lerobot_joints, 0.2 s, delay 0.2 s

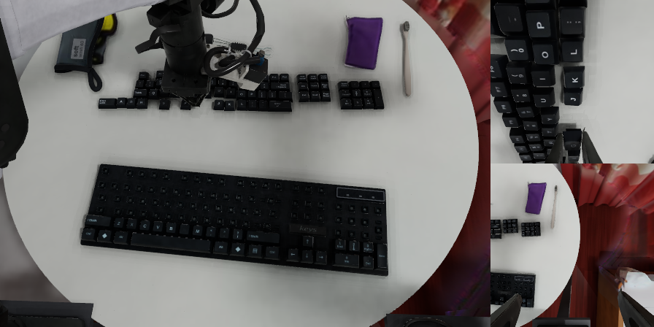R joints -13 79 98 -84 -7 -10, 280 -354 295, 45 2 -89, -1 -100 -3, 92. L joints -31 131 107 -68 0 60, 377 89 32, -1 1 -100, -100 1 1, 16. Camera 26 -13 535, 42 3 -91, 3 -100 -2
{"right_j1.pos": -13.2, "right_j2.pos": 78.5, "right_j3.pos": 98.2, "right_j4.pos": -83.9, "right_j5.pos": -6.5, "right_j6.pos": -10.5, "right_grip.pos": 100, "left_j1.pos": -30.5, "left_j2.pos": 130.6, "left_j3.pos": 107.3, "left_j4.pos": -68.2, "left_j5.pos": 0.3, "left_j6.pos": 60.3, "left_grip.pos": 18}

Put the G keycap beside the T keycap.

{"right_j1.pos": -13.2, "right_j2.pos": 78.5, "right_j3.pos": 98.2, "right_j4.pos": -83.9, "right_j5.pos": -6.5, "right_j6.pos": -10.5, "right_grip.pos": 100, "left_j1.pos": -30.5, "left_j2.pos": 130.8, "left_j3.pos": 106.7, "left_j4.pos": -67.7, "left_j5.pos": 0.3, "left_j6.pos": 60.3, "left_grip.pos": 14}
